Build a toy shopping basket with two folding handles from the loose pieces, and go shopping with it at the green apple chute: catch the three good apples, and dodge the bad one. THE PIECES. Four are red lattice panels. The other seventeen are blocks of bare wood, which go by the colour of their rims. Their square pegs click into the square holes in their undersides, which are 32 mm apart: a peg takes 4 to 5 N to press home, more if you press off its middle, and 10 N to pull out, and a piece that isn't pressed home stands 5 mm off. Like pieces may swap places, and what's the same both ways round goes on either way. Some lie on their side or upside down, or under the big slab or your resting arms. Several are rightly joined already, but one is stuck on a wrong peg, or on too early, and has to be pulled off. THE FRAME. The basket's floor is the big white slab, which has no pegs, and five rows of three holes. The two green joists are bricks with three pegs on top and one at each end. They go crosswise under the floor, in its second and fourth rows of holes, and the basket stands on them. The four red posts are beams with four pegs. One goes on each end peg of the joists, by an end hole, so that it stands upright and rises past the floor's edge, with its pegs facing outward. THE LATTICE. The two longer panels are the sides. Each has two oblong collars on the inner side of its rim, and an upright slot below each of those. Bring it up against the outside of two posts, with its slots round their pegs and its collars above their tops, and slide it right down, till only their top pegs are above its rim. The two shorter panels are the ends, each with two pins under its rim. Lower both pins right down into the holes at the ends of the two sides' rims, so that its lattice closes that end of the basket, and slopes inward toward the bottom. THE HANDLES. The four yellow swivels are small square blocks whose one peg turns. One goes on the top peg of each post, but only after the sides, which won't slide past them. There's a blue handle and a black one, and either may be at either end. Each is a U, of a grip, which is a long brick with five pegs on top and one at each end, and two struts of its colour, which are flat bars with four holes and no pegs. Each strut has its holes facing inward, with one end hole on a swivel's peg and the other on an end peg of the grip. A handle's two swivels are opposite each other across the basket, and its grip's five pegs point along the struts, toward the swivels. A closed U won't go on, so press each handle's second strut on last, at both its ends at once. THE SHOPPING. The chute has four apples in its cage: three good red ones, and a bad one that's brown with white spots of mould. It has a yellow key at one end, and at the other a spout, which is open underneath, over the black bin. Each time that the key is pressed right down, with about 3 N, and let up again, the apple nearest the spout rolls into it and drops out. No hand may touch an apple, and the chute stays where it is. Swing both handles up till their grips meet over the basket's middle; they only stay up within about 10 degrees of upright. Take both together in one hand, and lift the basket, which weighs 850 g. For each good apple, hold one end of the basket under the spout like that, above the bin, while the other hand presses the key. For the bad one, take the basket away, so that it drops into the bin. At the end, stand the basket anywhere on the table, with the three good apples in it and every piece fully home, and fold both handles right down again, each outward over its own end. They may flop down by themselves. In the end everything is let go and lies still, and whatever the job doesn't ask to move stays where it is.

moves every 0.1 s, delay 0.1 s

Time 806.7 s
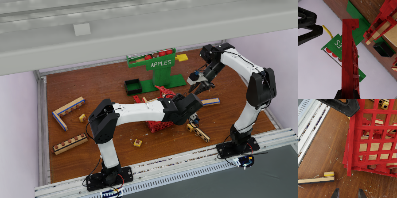C548 R553737476441573467444492582024 L535731461502542591440573467012

R501500503
R501500502
R501500502
R501500502
R501500502
R501500502
R501499502
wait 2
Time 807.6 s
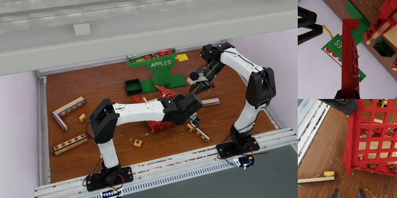C548 R554737476441573467444493583024 L535731461502542591440573467012

hold
hold
R500499503499503501500 L493500505499498497490
R500498506498505502500 L487499510497497495490
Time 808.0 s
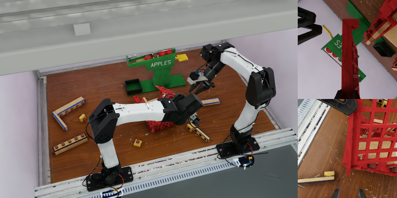C548 R554737476441573466444493583024 L535731461502542591440573467012

R500495510496508504500 L476498517494495491490
R500493513495510505500 L468499521492495488490
R499495511495509504500 L477502515492497490490
R499493513495510505500 L477506512491499489490
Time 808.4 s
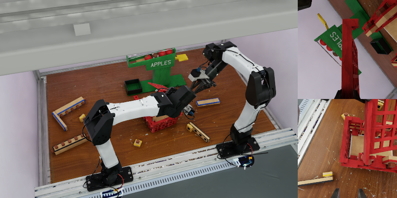C548 R555736479436570468450494587024 L526727468498544590450577461012

R499491515494511507500 L477511513489499488490
R500491516495512507500 L476512513488499488490
R500489518494513508500 L471510514488498487490
R500488518494513509500 L472511512486500486490
